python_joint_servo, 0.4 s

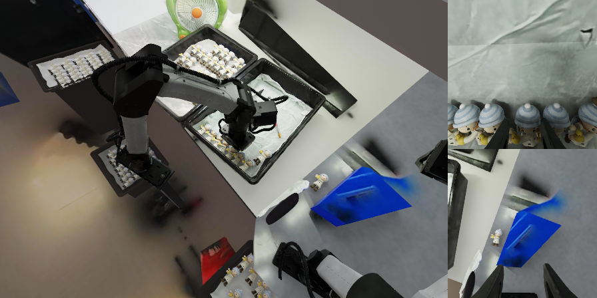R joints -13 77 99 -85 -7 -11, 272 -352 314, 46 1 -89, 0 -100 -1, 43. L joints -48 107 73 -57 0 -35, 221 67 47, -1 1 -100, -21 -98 -1, 34. Camera -84 -76 715, 37 23 -90, 53 -85 0
right.servo_j([-0.231, 1.345, 1.736, -1.490, -0.120, -0.198])
right.gripper.move(0.043)
left.servo_j([-0.839, 1.869, 1.270, -0.989, 0.000, -0.618])
left.gripper.move(0.034)

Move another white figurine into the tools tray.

right.gripper.move(0.042)
left.servo_j([-0.839, 1.881, 1.242, -0.942, 0.000, -0.619])
